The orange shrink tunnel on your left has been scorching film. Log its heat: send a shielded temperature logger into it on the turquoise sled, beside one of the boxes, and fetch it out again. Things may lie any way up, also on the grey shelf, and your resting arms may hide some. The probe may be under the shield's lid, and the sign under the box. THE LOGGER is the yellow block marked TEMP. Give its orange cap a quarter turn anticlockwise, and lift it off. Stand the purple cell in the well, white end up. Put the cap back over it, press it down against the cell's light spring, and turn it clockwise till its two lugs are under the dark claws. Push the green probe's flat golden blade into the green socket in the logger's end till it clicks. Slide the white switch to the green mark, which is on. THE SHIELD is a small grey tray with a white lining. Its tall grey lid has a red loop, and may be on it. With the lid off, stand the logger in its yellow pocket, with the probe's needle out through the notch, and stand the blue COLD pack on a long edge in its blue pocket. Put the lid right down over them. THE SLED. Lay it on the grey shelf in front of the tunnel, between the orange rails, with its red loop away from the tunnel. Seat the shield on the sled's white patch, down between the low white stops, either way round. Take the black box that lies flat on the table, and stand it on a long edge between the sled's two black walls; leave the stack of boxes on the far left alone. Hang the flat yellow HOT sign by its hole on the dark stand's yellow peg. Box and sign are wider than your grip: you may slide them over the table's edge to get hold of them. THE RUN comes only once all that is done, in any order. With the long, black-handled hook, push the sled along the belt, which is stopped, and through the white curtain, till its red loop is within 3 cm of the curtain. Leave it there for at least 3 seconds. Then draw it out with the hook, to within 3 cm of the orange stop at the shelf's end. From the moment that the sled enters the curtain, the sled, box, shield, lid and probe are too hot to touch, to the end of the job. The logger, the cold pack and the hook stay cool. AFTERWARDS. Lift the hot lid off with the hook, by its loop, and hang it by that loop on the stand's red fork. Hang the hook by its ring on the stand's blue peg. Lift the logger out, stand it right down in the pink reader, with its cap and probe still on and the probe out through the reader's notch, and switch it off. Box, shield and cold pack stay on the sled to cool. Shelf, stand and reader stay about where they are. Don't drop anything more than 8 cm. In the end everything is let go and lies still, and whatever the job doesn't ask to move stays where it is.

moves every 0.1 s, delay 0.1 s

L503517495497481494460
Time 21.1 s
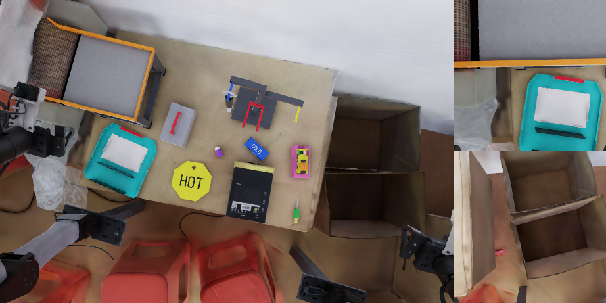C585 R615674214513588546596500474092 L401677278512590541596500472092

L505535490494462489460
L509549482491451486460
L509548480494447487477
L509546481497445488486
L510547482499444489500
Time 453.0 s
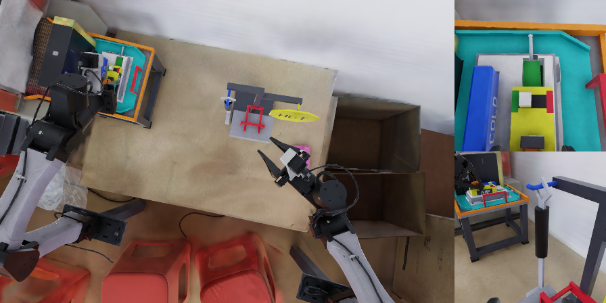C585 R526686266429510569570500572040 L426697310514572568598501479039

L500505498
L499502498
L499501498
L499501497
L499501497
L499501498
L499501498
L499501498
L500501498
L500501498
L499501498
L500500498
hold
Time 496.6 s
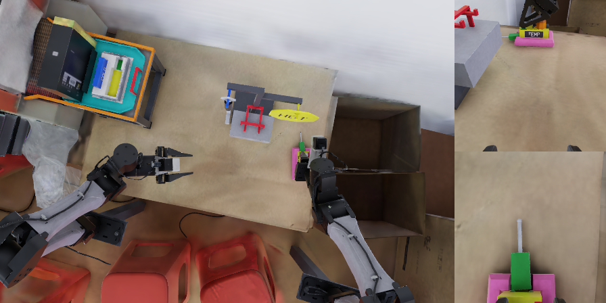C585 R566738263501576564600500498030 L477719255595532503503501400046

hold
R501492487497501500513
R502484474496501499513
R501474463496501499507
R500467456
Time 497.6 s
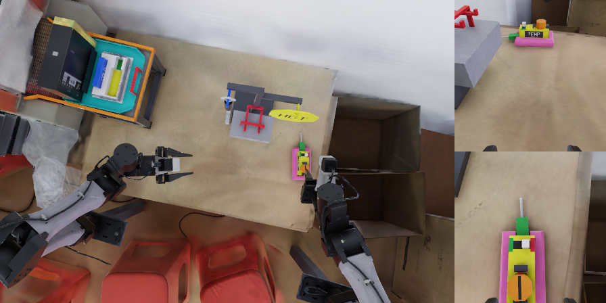C585 R566721249501575566600501497042 L477719255595532503503501400046

R499507490497499499500
R498506491
R498505492
R498503494
R499500497
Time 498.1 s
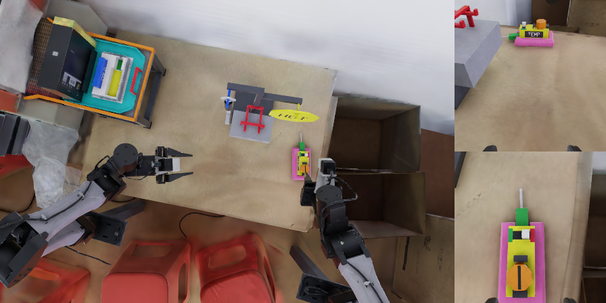C585 R566723247501577564600500498042 L477719255595532503503501400046

R500498499
R500497499
R500498500
hold
hold
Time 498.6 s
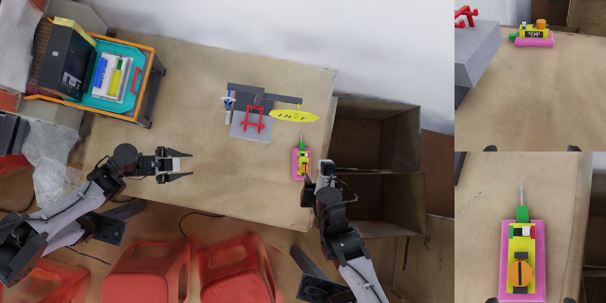C585 R566723246501577564600500498042 L477719255595532503503501400046

hold
hold
hold
hold
hold
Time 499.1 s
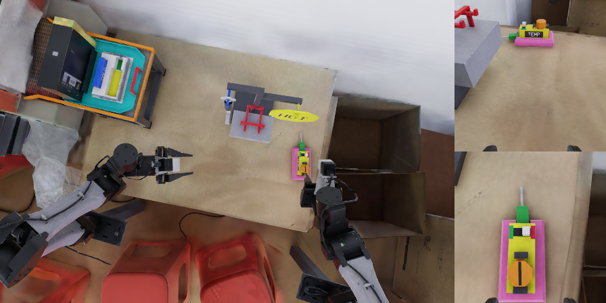C585 R566723246501577564600500498042 L477719255595532503503501400046

hold
hold
hold
hold
hold
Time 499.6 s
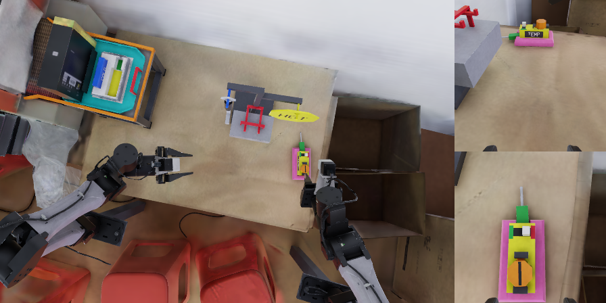C585 R566723246501577564600500498042 L477719255595532503503501400046

hold
hold
hold
hold
hold
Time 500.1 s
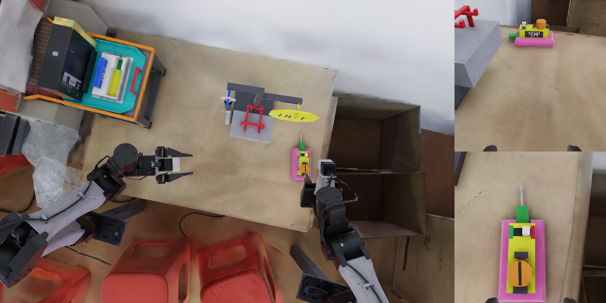C585 R566723246501577564600500498042 L477719255595532503503501400046

done
